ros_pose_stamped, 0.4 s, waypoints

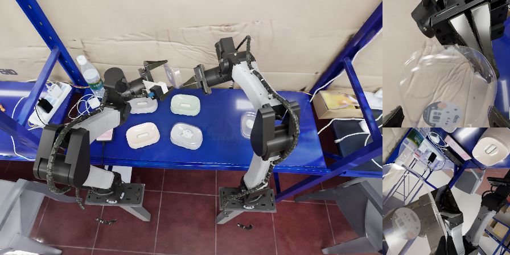R 320 9 255, -12 92 -37, -74 -33 -59, 3. L 356 60 269, 51 -86 3, -43 -28 -86, 93. Camera -164 -28 848, 48 0 -88, 4 -100 2
right_pose: {position: {x: 0.3199, y: 0.0089, z: 0.2551}, orientation: {x: -0.769, y: 0.304, z: 0.272, w: 0.491}}
right_gripper: {position: 0.0032}
left_pose: {position: {x: 0.3564, y: 0.0605, z: 0.2691}, orientation: {x: 0.357, y: -0.598, z: 0.718, w: 0.004}}
left_gripper: {position: 0.0928}

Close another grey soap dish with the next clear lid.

right_pose: {position: {x: 0.3205, y: 0.0093, z: 0.2559}, orientation: {x: -0.769, y: 0.302, z: 0.271, w: 0.493}}
right_gripper: {position: 0.0186}
left_pose: {position: {x: 0.3562, y: 0.0604, z: 0.2683}, orientation: {x: 0.358, y: -0.598, z: 0.717, w: 0.004}}
left_gripper: {position: 0.0769}
